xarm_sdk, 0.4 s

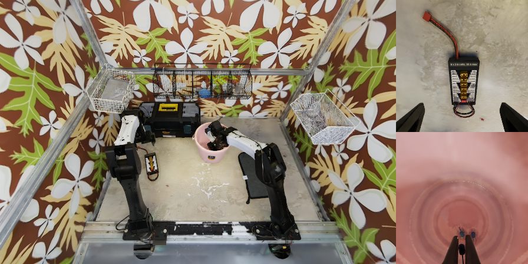R 429 -30 58, 27 18 -94, 53 -85 -1, 6. L 402 365 126, -2 -1 -100, 30 -95 0, 89. Camera -117 66 894, 63 0 -78, 0 -100 0
right.set_servo_cartesian([429.5, -30.4, 58.1, -179.3, -19.2, 32.0])
right.set_gripper_position(55)
left.set_servo_cartesian([402.4, 365.3, 126.3, 180.0, 1.3, 17.6])
left.set_gripper_position(811)

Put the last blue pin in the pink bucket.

right.set_servo_cartesian([425.9, -34.9, 33.2, -180.5, -16.1, 32.4])
right.set_gripper_position(10)
left.set_servo_cartesian([402.2, 365.3, 126.1, 180.0, 1.3, 17.6])
left.set_gripper_position(808)
